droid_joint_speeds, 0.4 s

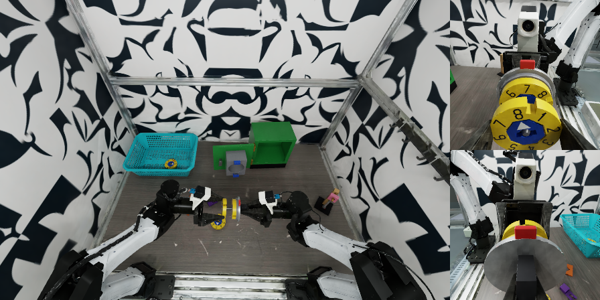R joints 25 77 26 53 -66 2, 212 -39 236, -1 100 0, 100 1 -2, 14. L joints -27 70 33 25 64 9, 212 40 246, 0 -100 -9, -100 -1 5, 67. Camera -60 27 873, 65 0 -76, 2 -100 1

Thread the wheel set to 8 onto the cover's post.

[0.00, 0.00, 0.00, 0.00, -0.01, 0.00, 1.00, -0.08, 0.06, -0.03, 0.18, -0.07, -0.06, 0.36]
